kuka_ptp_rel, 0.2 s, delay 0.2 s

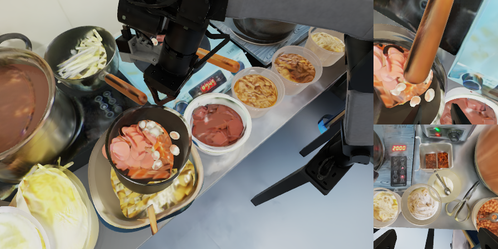R joints -13 75 98 -85 -6 -12, 267 -270 314, 46 2 -89, 1 -100 -1, 92. L joints 37 119 120 -75 -7 15, 354 525 190, 14 27 -95, 40 -90 -19, 34. Camera 111 665 591, 34 -29 -89, -64 -76 0

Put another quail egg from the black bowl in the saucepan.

R: GRIP(92.0)
L: PTP_REL {A1 3.33, A2 2.79, A3 4.24, A4 -3.42, A5 -0.24, A6 5.95}
L: GRIP(34.8)
